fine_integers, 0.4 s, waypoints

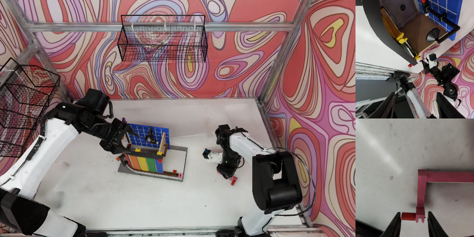R 247 -281 49, -12 -11 -99, 82 -57 -3, 33. L 268 101 270, 6 -63 -77, 73 -50 47, 54. Camera -120 -59 872, 64 -1 -77, -1 -100 0
24665,-28050,4929,27360,14273,-2397,3319,26784,10062,27028,22570,10092,-2878,5426

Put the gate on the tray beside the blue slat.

25579,-28281,1078,27212,14295,-1832,3456,26770,10045,27052,22577,10069,-2893,5387
